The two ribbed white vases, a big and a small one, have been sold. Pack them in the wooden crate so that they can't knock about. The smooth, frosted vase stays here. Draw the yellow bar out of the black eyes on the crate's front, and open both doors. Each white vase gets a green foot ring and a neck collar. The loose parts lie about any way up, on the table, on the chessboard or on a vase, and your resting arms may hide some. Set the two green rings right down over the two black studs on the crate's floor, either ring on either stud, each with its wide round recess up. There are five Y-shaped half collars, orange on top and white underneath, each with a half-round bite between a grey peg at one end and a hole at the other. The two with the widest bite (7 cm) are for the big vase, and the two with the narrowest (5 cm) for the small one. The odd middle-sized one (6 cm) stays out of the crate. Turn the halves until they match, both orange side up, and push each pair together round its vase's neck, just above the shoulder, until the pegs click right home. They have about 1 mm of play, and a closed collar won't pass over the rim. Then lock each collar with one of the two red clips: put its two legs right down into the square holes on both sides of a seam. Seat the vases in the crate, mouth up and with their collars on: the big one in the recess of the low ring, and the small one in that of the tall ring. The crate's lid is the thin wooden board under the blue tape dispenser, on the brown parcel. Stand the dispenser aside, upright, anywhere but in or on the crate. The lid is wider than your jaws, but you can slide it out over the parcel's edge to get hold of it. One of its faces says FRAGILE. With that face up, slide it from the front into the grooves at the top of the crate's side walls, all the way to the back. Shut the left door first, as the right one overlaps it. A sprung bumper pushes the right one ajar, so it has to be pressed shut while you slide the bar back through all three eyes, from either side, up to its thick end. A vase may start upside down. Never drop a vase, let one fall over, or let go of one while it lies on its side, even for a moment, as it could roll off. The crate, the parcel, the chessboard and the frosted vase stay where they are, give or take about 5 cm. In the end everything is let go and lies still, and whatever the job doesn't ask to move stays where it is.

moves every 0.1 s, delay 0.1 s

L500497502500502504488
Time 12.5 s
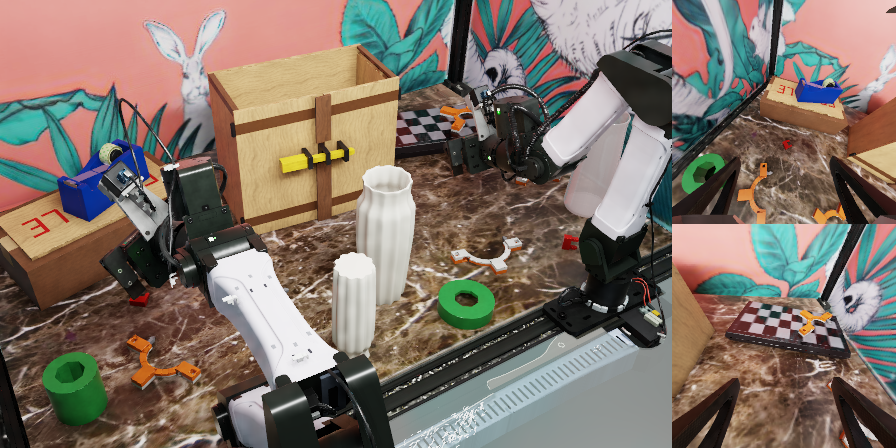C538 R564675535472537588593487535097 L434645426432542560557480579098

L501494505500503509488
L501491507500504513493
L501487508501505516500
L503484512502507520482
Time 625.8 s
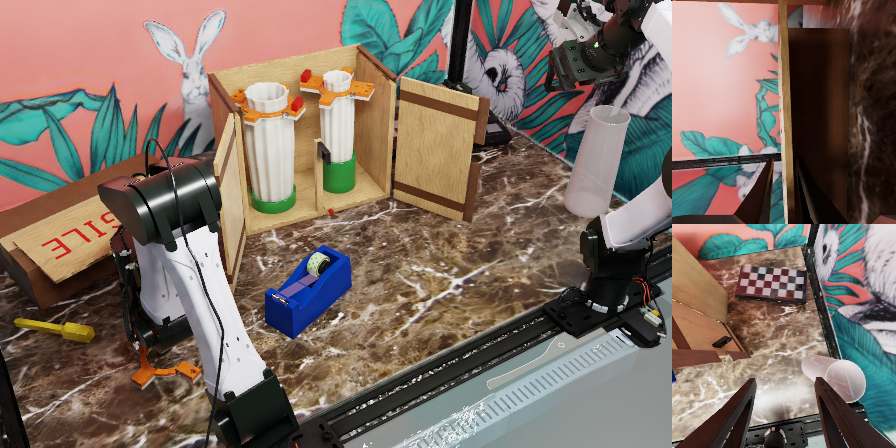C538 R594631507479580557594500535063 L417676468462509592503600492019

L501498500499501499487
L501498500498501499494
L501500499496500498495
L501502499496500498495
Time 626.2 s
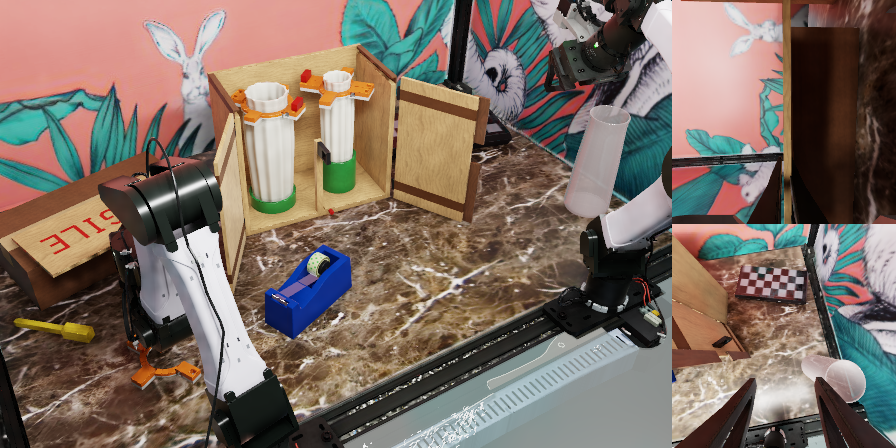C538 R594631507479580557594500535063 L417674468462506592503600494006

L501505499496500498495
L502499499497501499495
L501493499
L501496499
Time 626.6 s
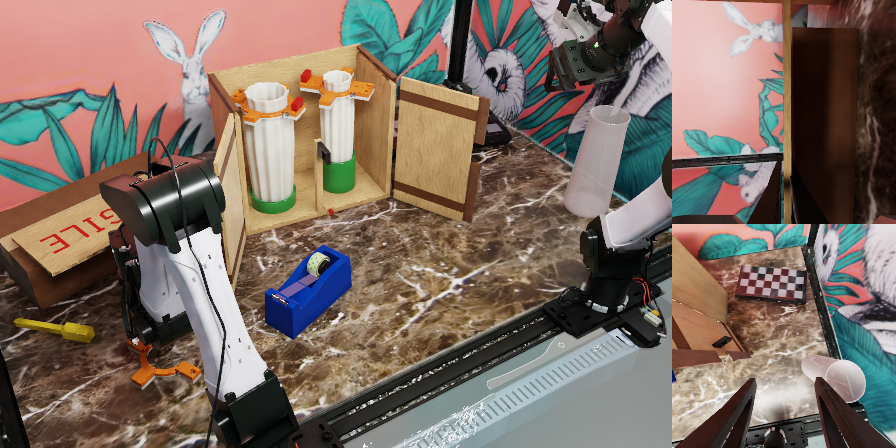C538 R594631507479580557594500535063 L417674468462508592504600493006

L501500499499501500495
hold
hold
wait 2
L496497497499502500495
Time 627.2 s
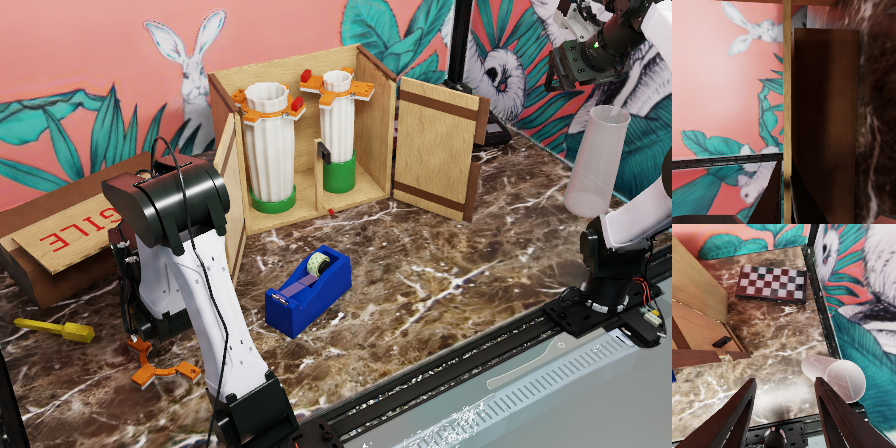C538 R594631507479580557594500535063 L417673468462509592504600492006

L491494495499504499495
L485493493498504499495
L480493491497502498495
L482486492497501498495
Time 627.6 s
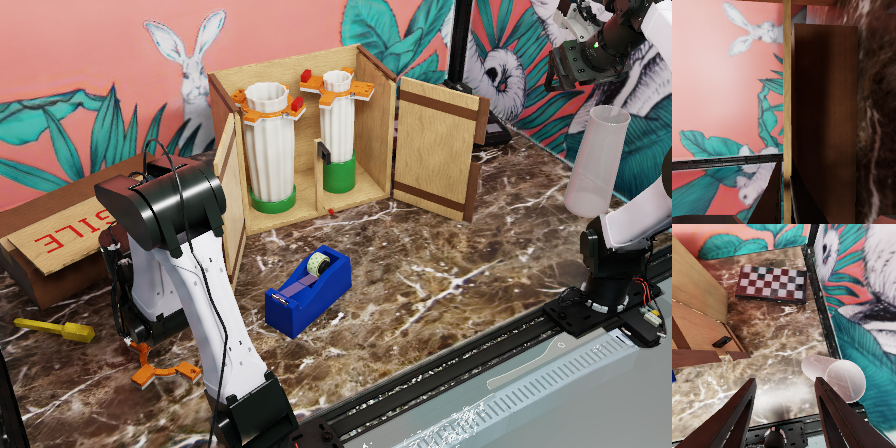C538 R594631507479580557594500535063 L415673467465510593505599491006

L485480493497500498495
L490467494497501499495
L493455496499502499495
L498435494502504500495
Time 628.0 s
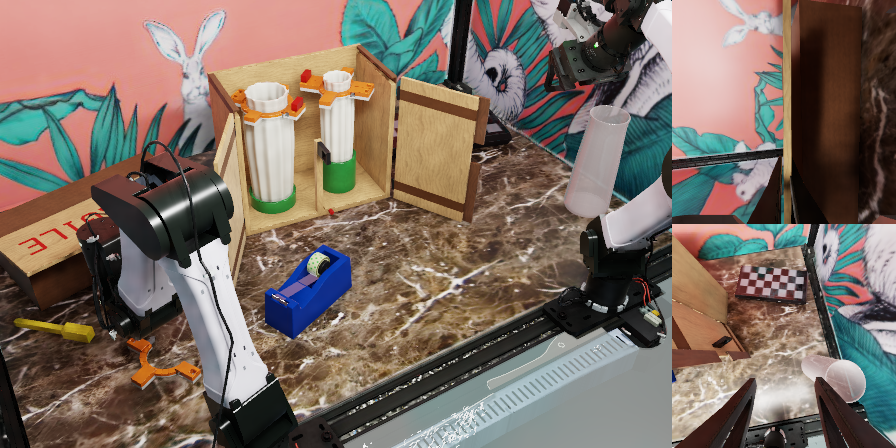C538 R594631507479580557594500535063 L410670463464516592509599487006

L501421491504505501495
L509417488504505500495
L516418486503505498495
L528426489502505497495
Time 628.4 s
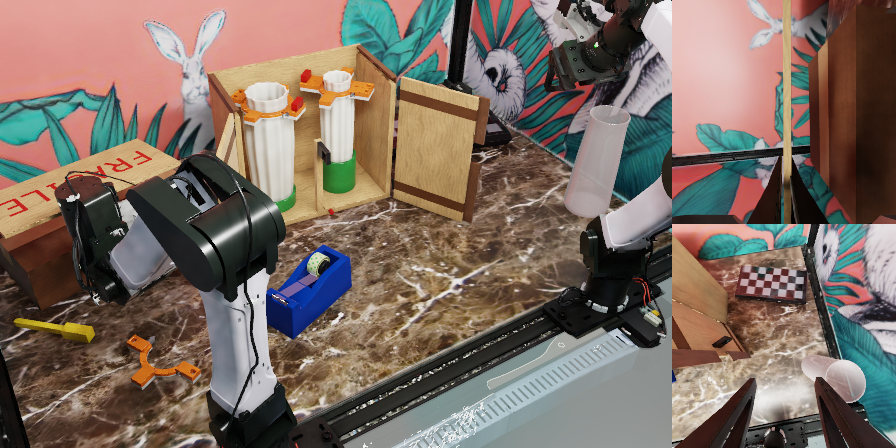C538 R594631507479580557594500535063 L411648460466512593506599490006

L536432490502504496495
L544440490502502497495
L548444491502501498495
L545453491502499499495
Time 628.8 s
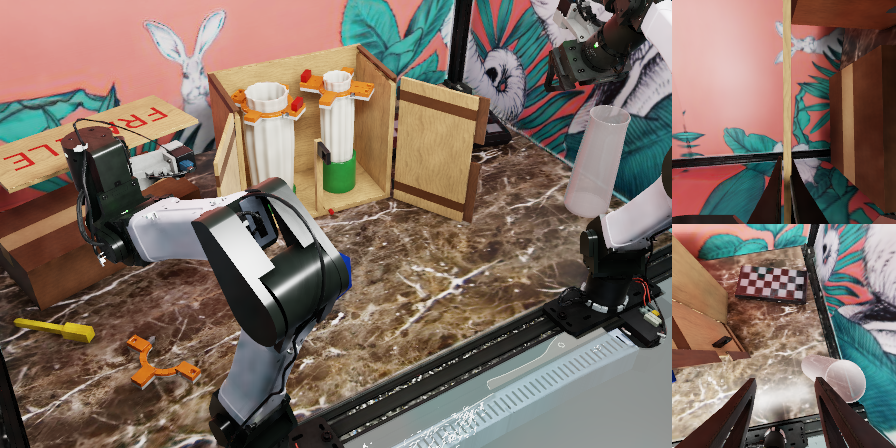C538 R594631507479580557594500535063 L422628458471510595505599492006

L540459492503497500495
L536465492503496501495
L536468493503497501495
L536467492505497502495
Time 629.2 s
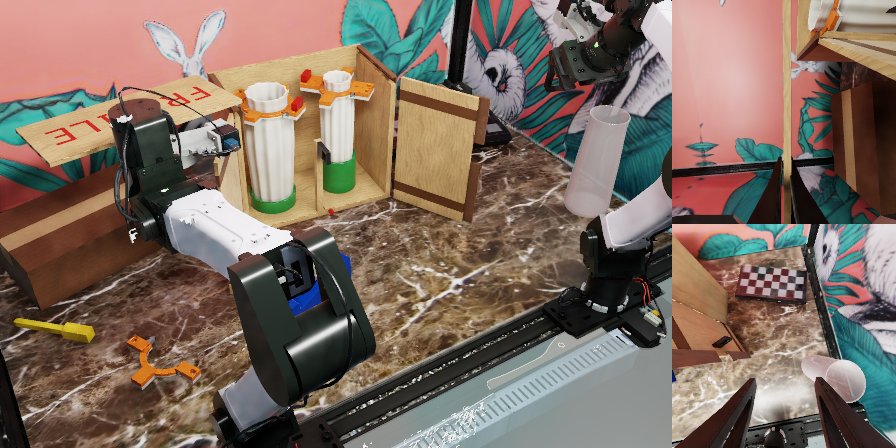C538 R594631507479580557594500535063 L437620457474510596505599491006

L536464492506497502495
L524466492507496502495
L524468492507496502495
L527470493508496502495
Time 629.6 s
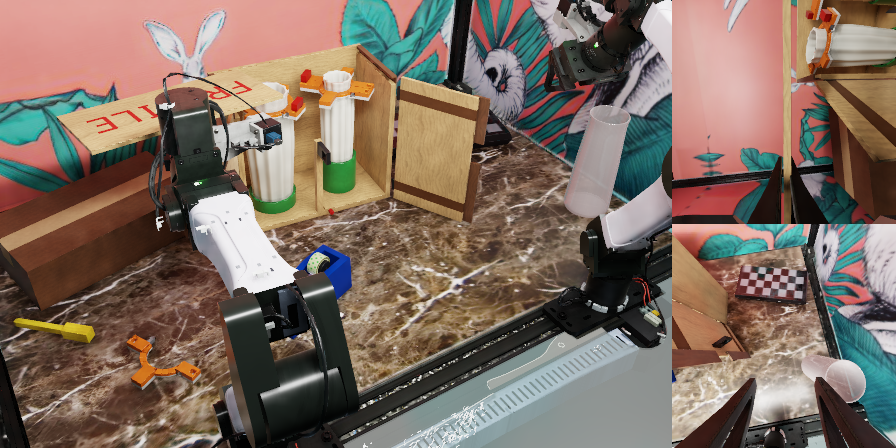C538 R594631507479580557594500535063 L451617458477511597503599490006

L535470494509497502495
L525470493509497501495
L520475493509495500495
L521479495509494500495
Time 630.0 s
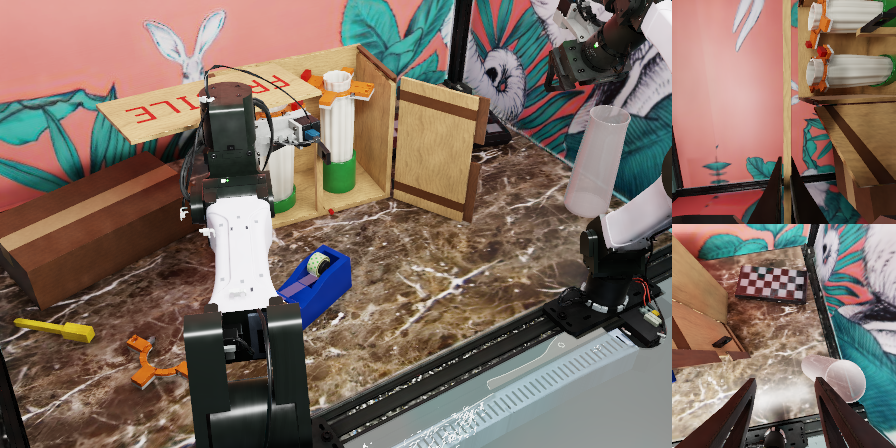C538 R594631507479580557594500535063 L463615459481509598500600491006

L532480498510496499495
L523480497510496499495
L518481498510495498495
L519482499510494498495
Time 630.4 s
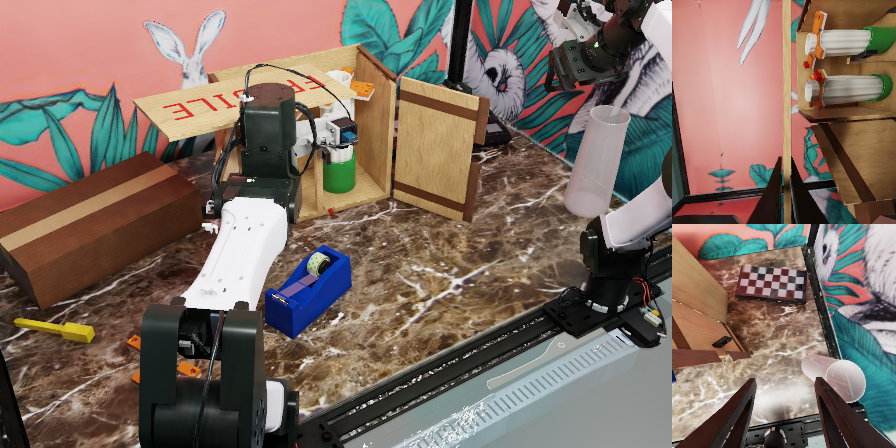C538 R594631507479580557594500535063 L476615460483508598498600492006

L529483501510496497495
L525483500510497497495
L519484500510496496495
L518483499511497496495
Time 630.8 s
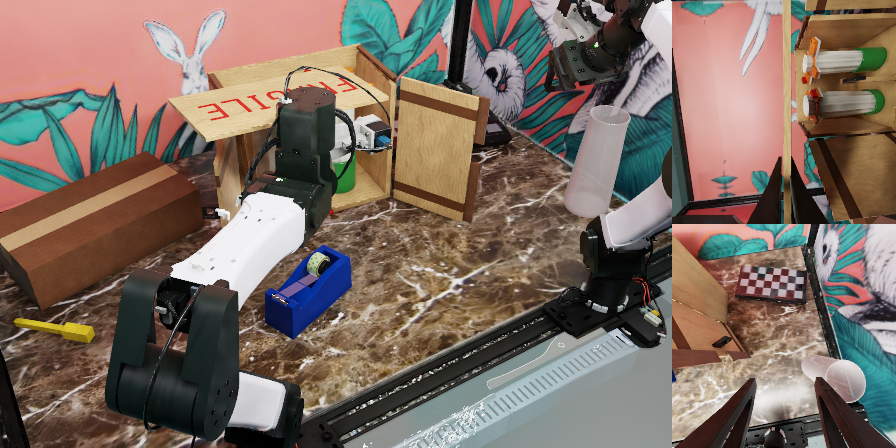C538 R594631507479580557594500535063 L487617462486507599497600492006

L523485500511498495495
L529486501510500495495
L526491503509501495495
L523494504509501495495
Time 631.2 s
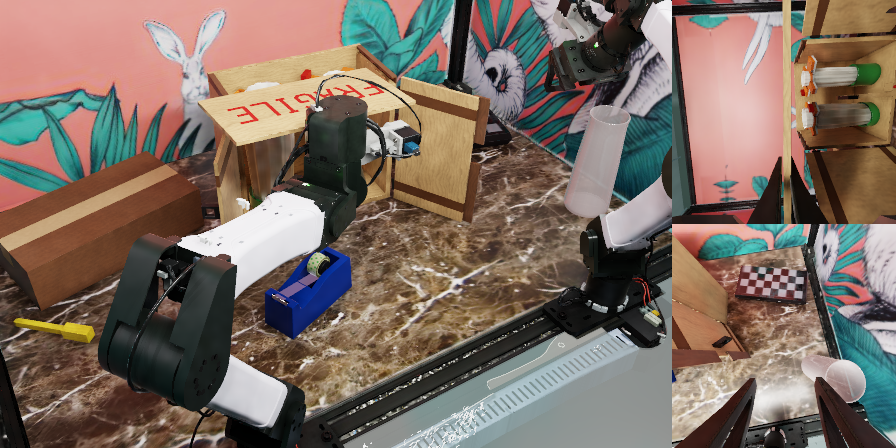C538 R594631507479580557594500535063 L498620463488505599497600494006

L522497504509501494495
L525498505509502494495
L520502506508502495495
L514506507507502495495
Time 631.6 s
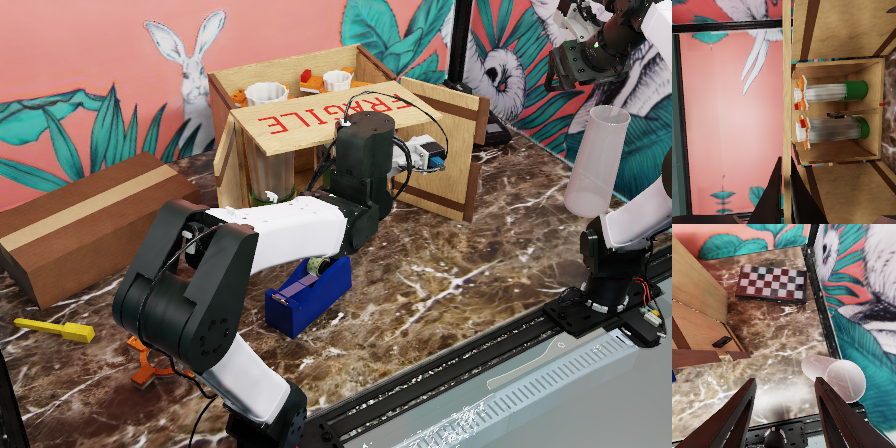C538 R594631507479580557594500535063 L508627466493505600496600494006

L509510508506502495495
L510510508505504495495
L507499506506503495495
L501494508507502494495
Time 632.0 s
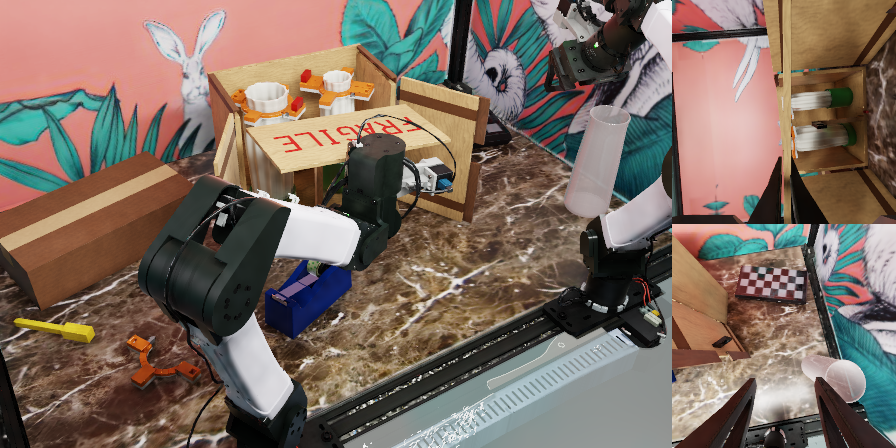C538 R594631507479580557594500535063 L511637469495508600493599491006

L496490510507501494495
L493490510507500494495
L493483512508500494495
L495474513509501493495
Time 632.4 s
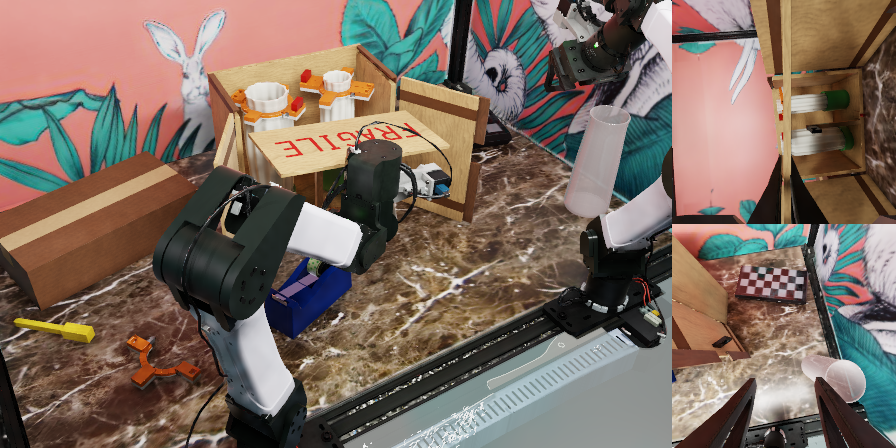C538 R594631507479580557594500535063 L511641472496508600494599491006

L496473512509500494495
L496474511508499494495
L497474510508499494495
L497474508508499494495
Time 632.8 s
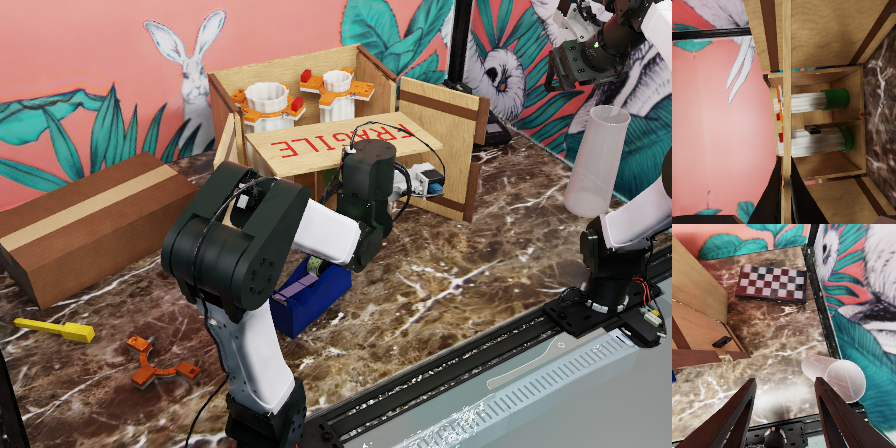C538 R594631507479580557594500535063 L509642474495509599494599491006

L497472506509499494495
L498471505509499494495
L498470504509499494495
L498471504509499494495
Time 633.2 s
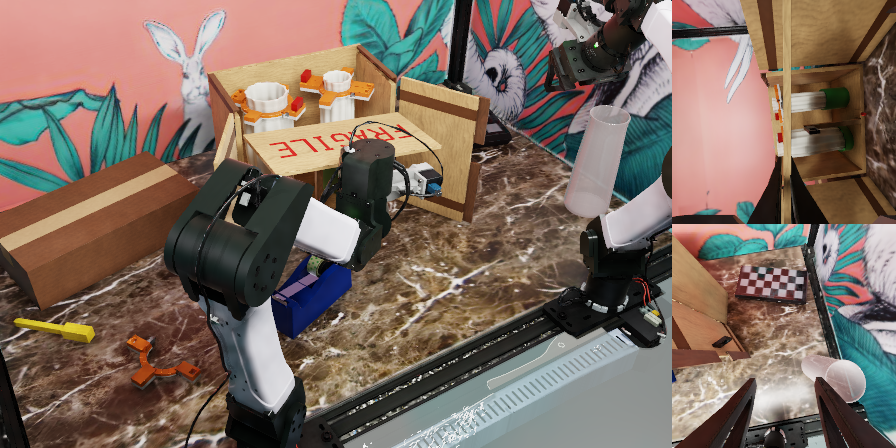C538 R594631507479580557594500535063 L509643475495509599494599490006

L498471504509499494495
L498471504509499494495
L498471504509499494495
L498472504509499494495
L499474504508500495495
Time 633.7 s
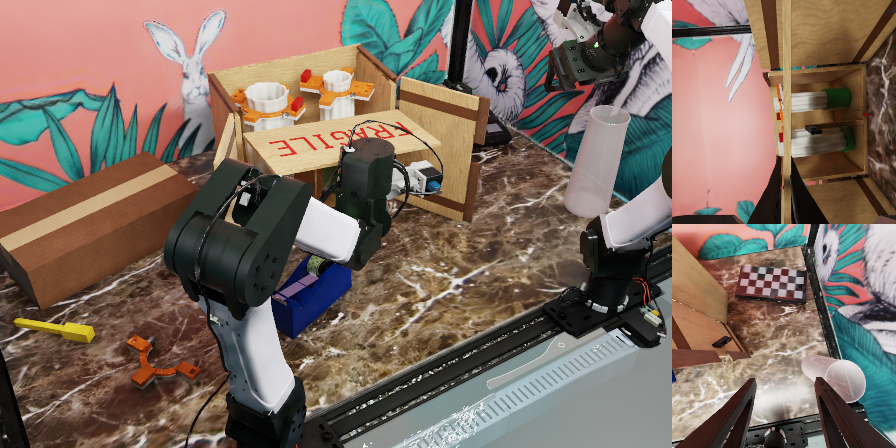C538 R594631507479580557594500535063 L509642475494508600495600492006

L499479503506500496495
L499480502506500496495
L500481502506500496495
L500481502505500496495
L500481502505500496495
L500482502505500496495
L500482502505500497495
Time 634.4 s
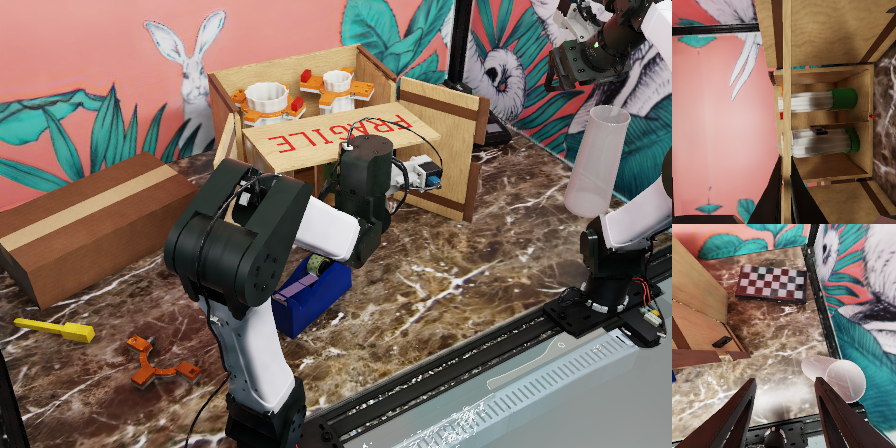C538 R594631507479580557594500535063 L508640476494506600496600494006

L500483502505500497495
L500483502505500497495
L500483502505500497495
L500483502505500497495
L500483502505500496495
L499484501505500497495
L499488500504500497495
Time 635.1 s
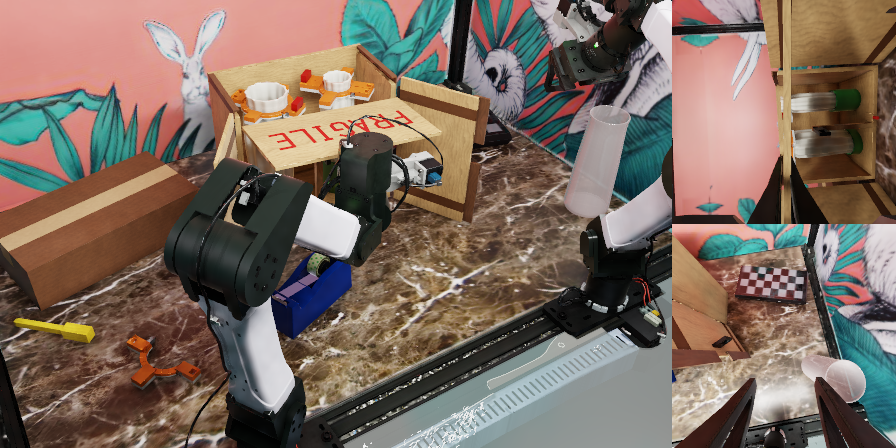C538 R594631507479580557594500535063 L508638476494504600497600495006

L499492500502500498495
L500492500
L499493500
L499493500
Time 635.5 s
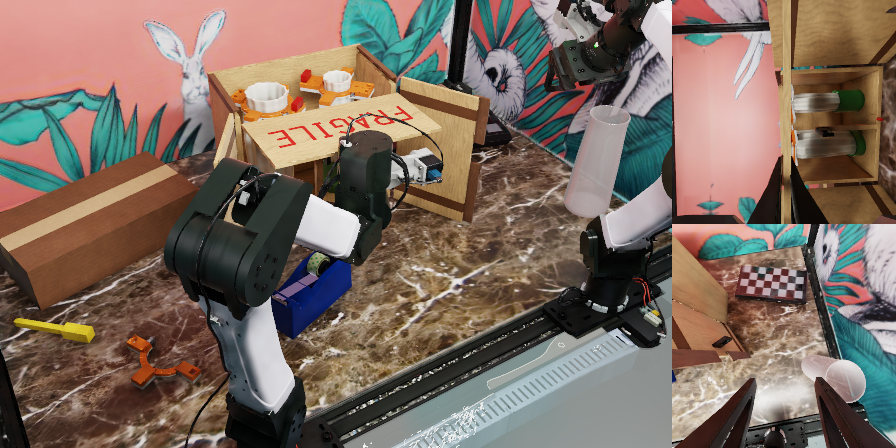C538 R594631507479580557594500535063 L508637476494503600497600497006

L499494499
L500494499
L500494499
L500494499
L500494499
L500494499
L500494499
L500494499
L499495499
L499496499
L499497499
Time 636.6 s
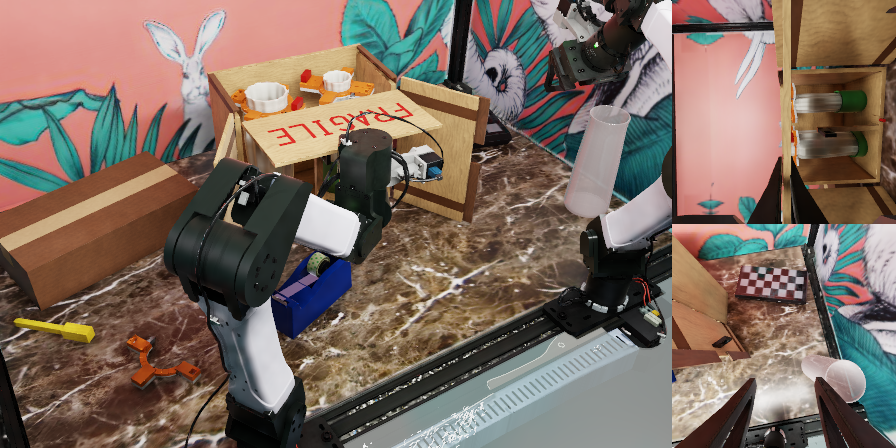C538 R594631507479580557594500535063 L508636477494503600498600497006

L500498499
L500498499
L499498499
L500498499
L499496501501500499495
L499495502502500498495
L498496504
L498497505
L498498506
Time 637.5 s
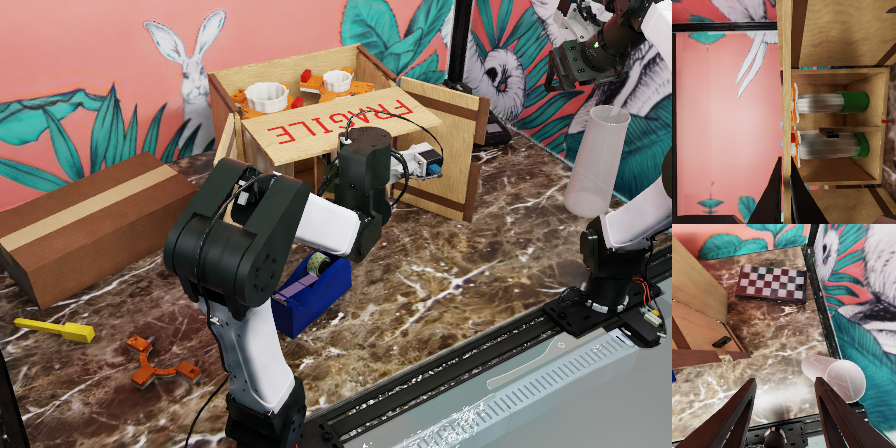C538 R594631507479580557594500535063 L508635477494502600499600498006

L499500506
L499502507501501499495
L500504507
L500506508
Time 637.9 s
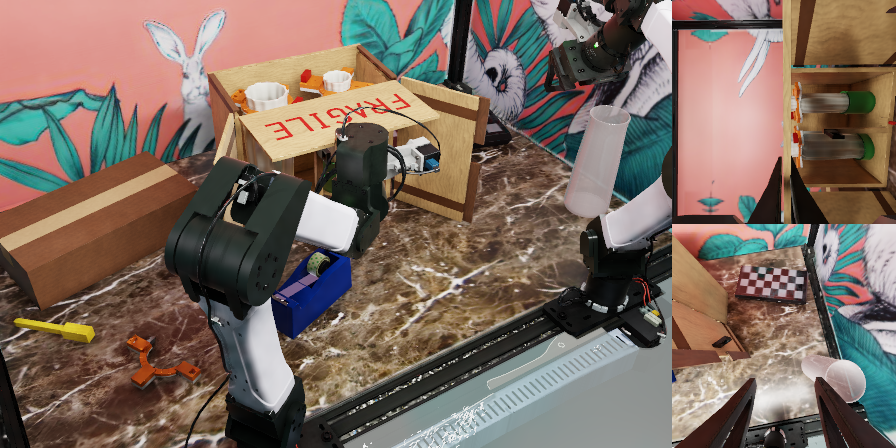C538 R594631507479580557594500535063 L507634478494500600500600500006

L500506508
L500504506
L500504504
L501502503
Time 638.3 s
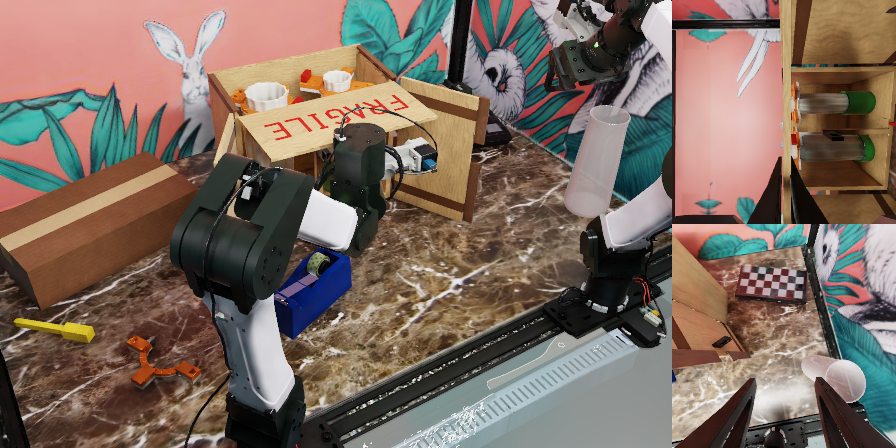C538 R594631507479580557594500535063 L507635480494501600500600499006

L501502503
L501503503
L501503503
L501504503
L501504503
L501504503
L501504502
L500503502
L500504502
L501504502
L500504502
L500504502
L500504502
L500504502
L500504502
L500504502
L501503501
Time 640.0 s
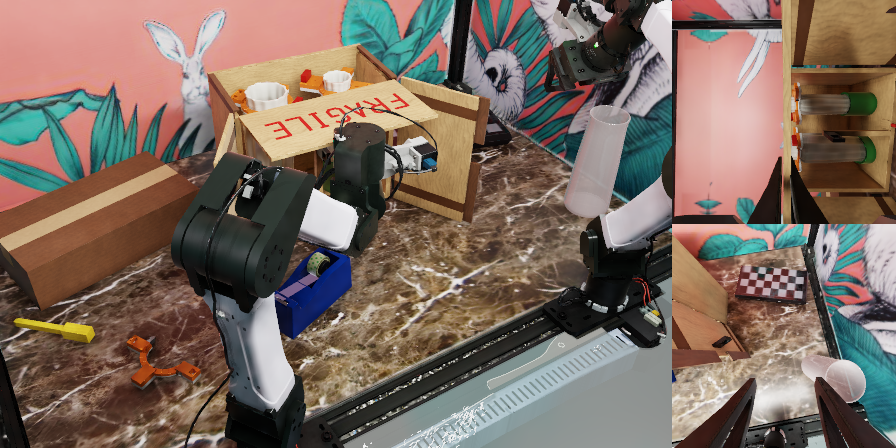C538 R594631507479580557594500535063 L507635480494500600500600500006

L501502501
hold
hold
hold
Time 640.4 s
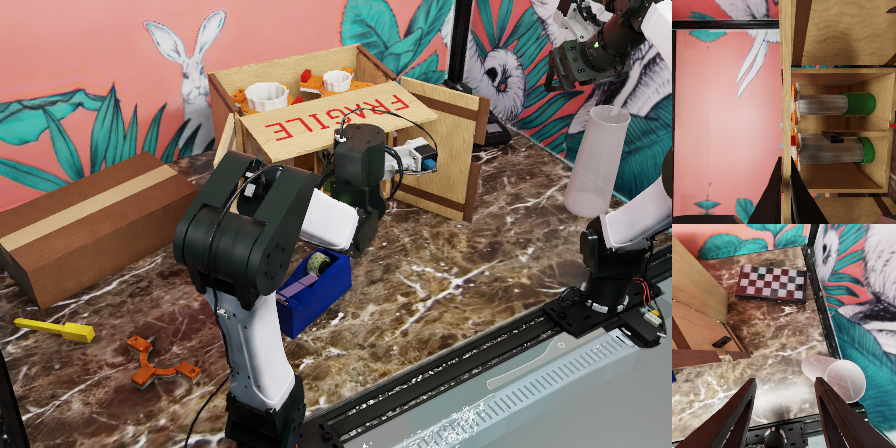C538 R594631507479580557594500535063 L507636481494500600500600500006

hold
L500500501
L499500502500501500495
L499500502
L498499503500502500495
L498499503500503500495
L498499503500503500495
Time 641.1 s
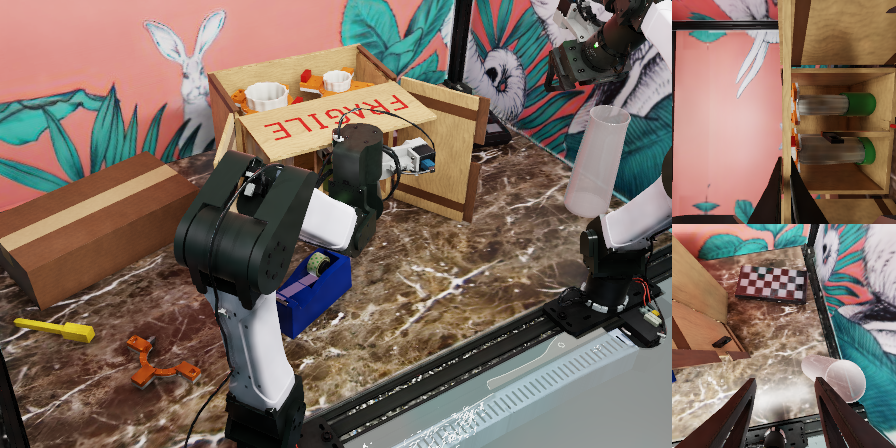C538 R594631507479580557594500535063 L506636481495500600500600500006

L499499503500504500495
L501499503500504500495
L501499502500504500495
L501499502500504500495
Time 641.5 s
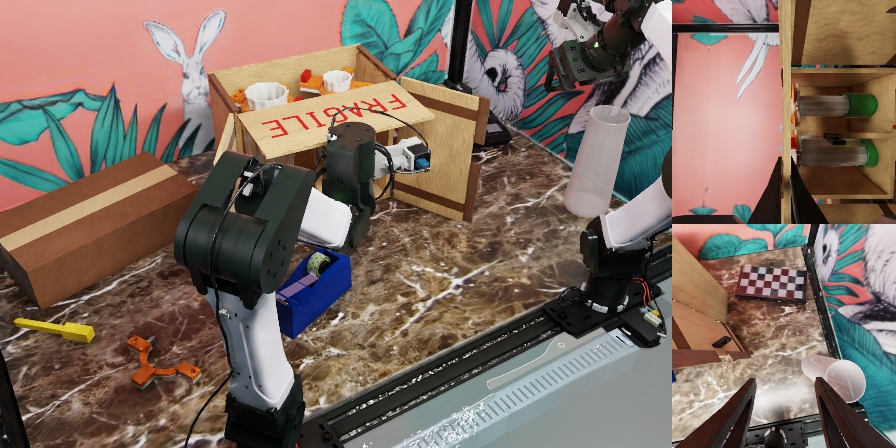C538 R594631507479580557594500535063 L505636482498500600501600500006

L500499502500504500495
L500500502500504500495
L499500502500504500495
L499500502500503500495
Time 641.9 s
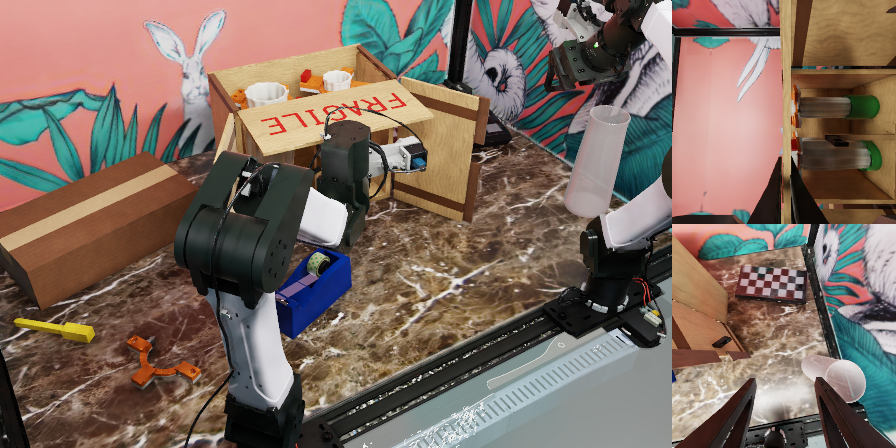C538 R594631507479580557594500535063 L505636483501500600501600500006

L499500502500503500495
L499500502
L498500502500503500495
L498500502500503501495
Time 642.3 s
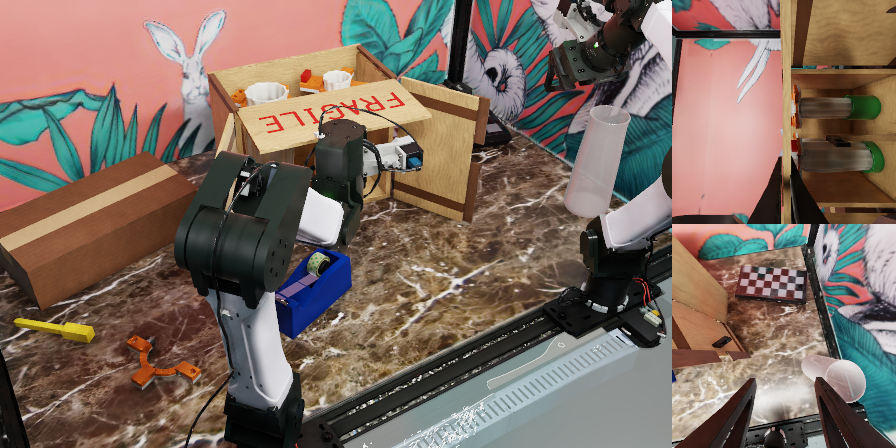C538 R594631507479580557594500535063 L504636484503500600501600500006

L497500502
L497500502
L498500501
hold
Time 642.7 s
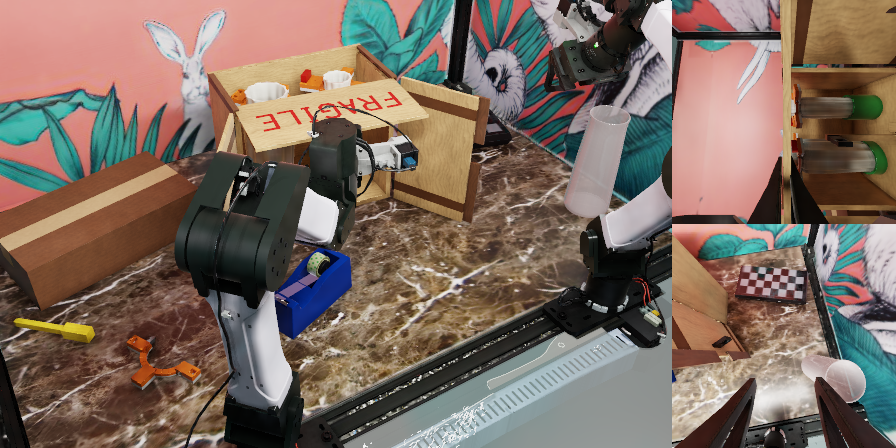C538 R594631507479580557594500535063 L502636484505500600501600500006

hold
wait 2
L500500501499497500495
L500500502499494500495
L501501504499493500495
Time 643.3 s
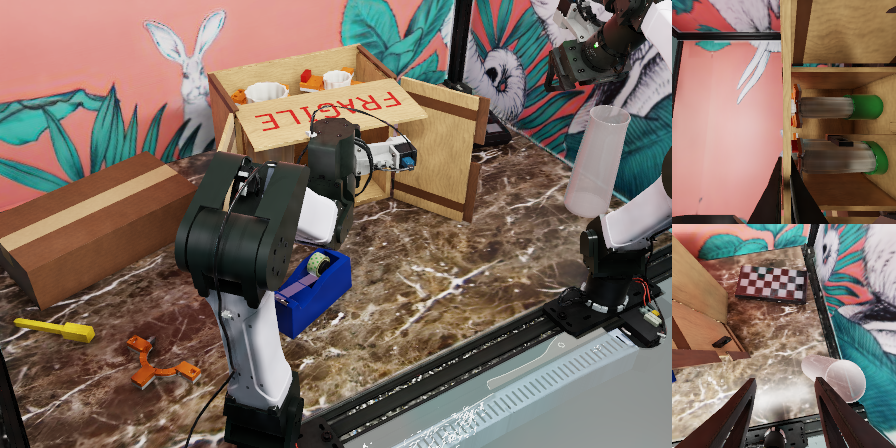C538 R594631507479580557594500535063 L502636485505500600501600500006

L501501506499492500495
L500501506499493500495
L500501506499494501495
L498501506499497501495
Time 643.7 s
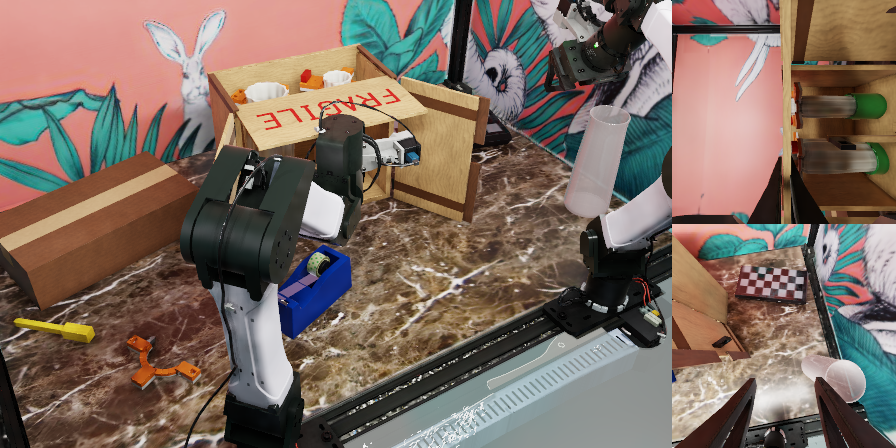C538 R594631507479580557594500535063 L503636487500500600501600500006

L497502507
L497502506499499501495
L498501504
L498501502500500500495
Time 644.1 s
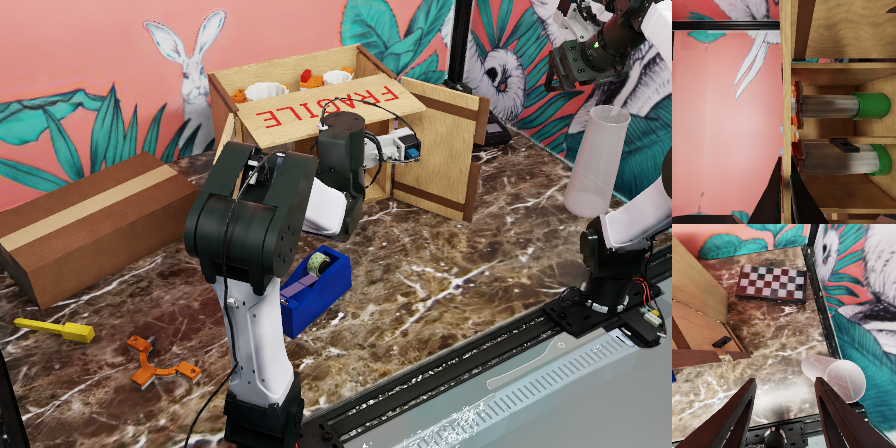C538 R594631507479580557594500535063 L503636489498500600501600500006

L499501501
hold
hold
hold
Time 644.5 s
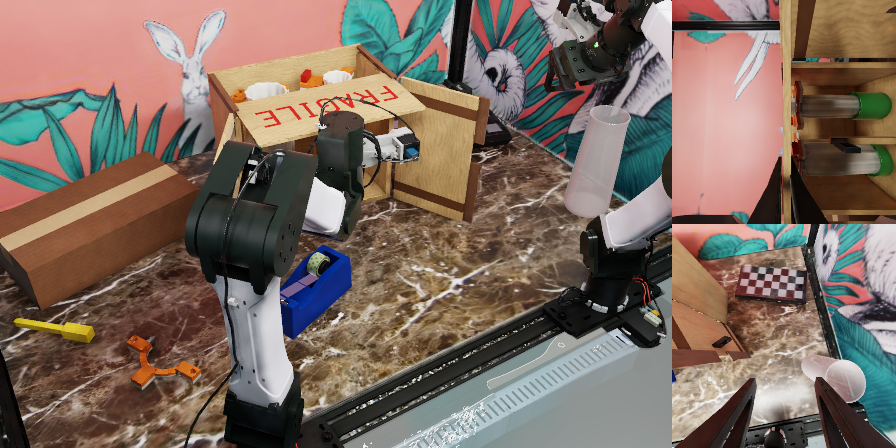C538 R594631507479580557594500535063 L502636489499500600501600500006

L499501504
L500500507
L498501511500501501495
L497501513
L496501515
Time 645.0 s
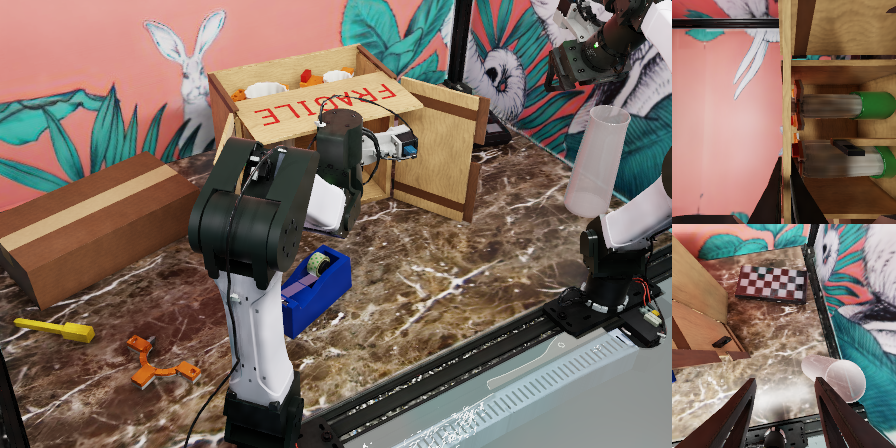C538 R594631507479580557594500535063 L501636491498500600500600500006

L495502518499501500495
L495503519
L494504520498501500495
L494505520497502500495
